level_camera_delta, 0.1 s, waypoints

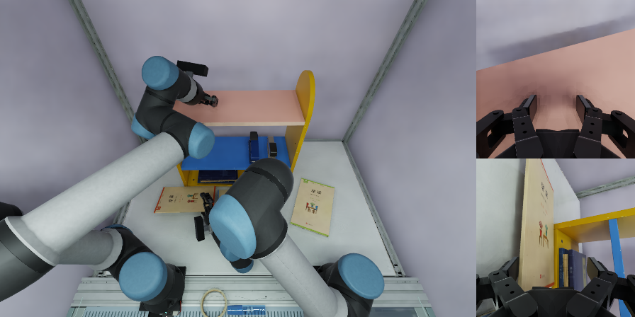R -156 819 434, -48 41 78, 0 -88 47, 84. L -121 460 651, 23 73 64, 94 0 -34, 50. Camera 898, -1 77 64, 100 1 0

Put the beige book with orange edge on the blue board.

R505502500500500499483 L500507500499500500499
